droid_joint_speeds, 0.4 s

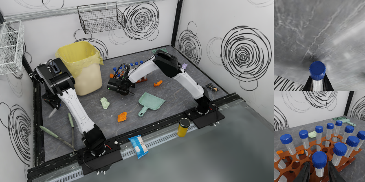R joints 56 137 95 -35 78 78, 392 -12 77, 84 -50 -21, -51 -86 -2, 29. L joints 21 126 94 -64 -9 61, 359 465 23, -13 11 -98, -66 -75 1, 13. Camera -439 297 792, 66 -29 -69, -40 -92 0

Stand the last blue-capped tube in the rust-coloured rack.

[0.11, -0.04, 0.36, -0.83, 0.01, 0.47, 0.67, 0.14, -0.84, -0.88, 0.66, 0.22, 0.34, 1.00]
